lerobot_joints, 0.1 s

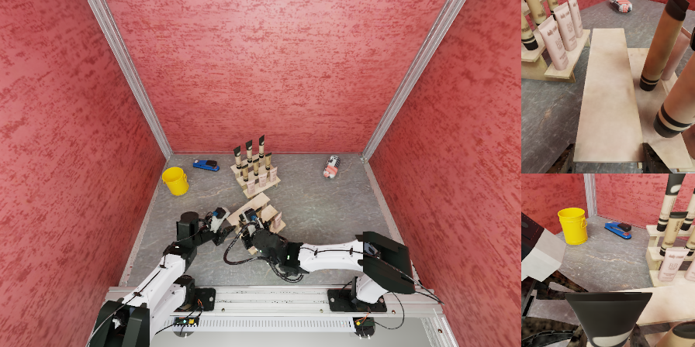R joints 73 96 49 26 37 12, 230 101 184, 78 56 -28, 58 -81 0, 33. L joints -9 51 13 8 36 20, 251 166 118, 59 -68 -42, -75 -66 0, 51. Camera -120 50 894, 63 -1 -78, 0 -100 1
{"right_j1.pos": 73.0, "right_j2.pos": 95.8, "right_j3.pos": 49.3, "right_j4.pos": 26.3, "right_j5.pos": 36.5, "right_j6.pos": 11.7, "right_grip.pos": 35, "left_j1.pos": -9.1, "left_j2.pos": 51.0, "left_j3.pos": 12.6, "left_j4.pos": 8.0, "left_j5.pos": 35.7, "left_j6.pos": 20.1, "left_grip.pos": 54}

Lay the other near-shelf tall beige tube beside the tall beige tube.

{"right_j1.pos": 73.2, "right_j2.pos": 95.6, "right_j3.pos": 49.0, "right_j4.pos": 26.6, "right_j5.pos": 36.3, "right_j6.pos": 11.7, "right_grip.pos": 27, "left_j1.pos": -9.1, "left_j2.pos": 51.0, "left_j3.pos": 12.6, "left_j4.pos": 8.0, "left_j5.pos": 35.7, "left_j6.pos": 20.1, "left_grip.pos": 46}
